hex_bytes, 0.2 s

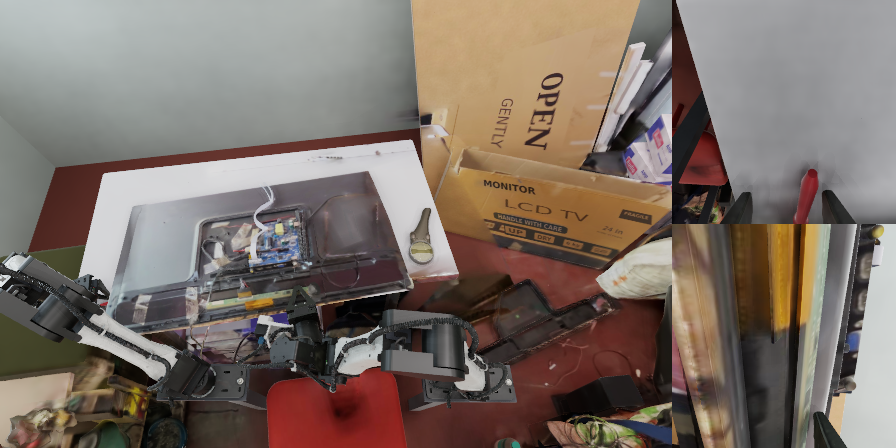R -107 900 297, -24 24 94, -6 -97 23, 36. L -612 970 294, 31 95 4, -24 3 97, 40. Camera 985, -2 88 48, 100 2 0

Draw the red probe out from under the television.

7FF7BD805810800801FFE8148048337FD804800926
